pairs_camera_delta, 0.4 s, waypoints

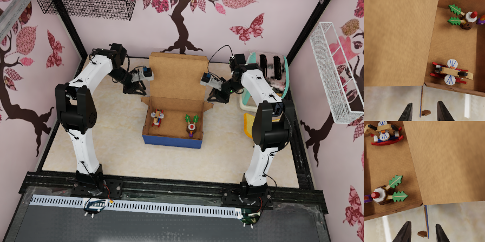R 127 -106 956, -60 29 75, 25 -82 51, 28. L -172 -135 962, 59 40 70, 4 85 -52, 28. Camera 915, 2 -50 -87

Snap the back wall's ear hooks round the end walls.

R: position x=-2 y=+3 z=+10 rotation rx=-0.1 ry=-2.2 rz=+1.3 grip=+1 | L: position x=+3 y=+3 z=+12 rotation rx=-0.5 ry=+2.0 rz=-0.5 grip=+1
